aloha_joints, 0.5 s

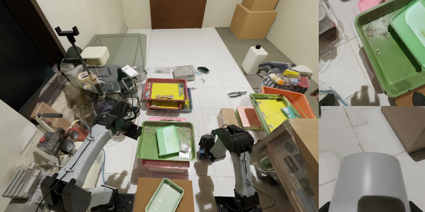R joints 17 133 38 49 29 29, 396 -272 103, 72 -28 -64, -39 -92 -3, 81. L joints -14 78 75 -62 5 11, 304 222 404, 39 -18 -90, -42 -91 0, 91. Camera -69 48 1041, 65 4 -76, 3 -100 -3
[-0.237, 1.369, 1.304, -1.076, 0.087, 0.185, 0.99, 0.296, 2.329, 0.659, 0.858, 0.500, 0.513, 0.88]

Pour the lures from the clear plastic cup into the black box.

[-0.237, 1.369, 1.304, -1.076, 0.087, 0.185, 1.00, 0.392, 2.572, 0.577, 1.385, 0.716, 0.433, 0.83]
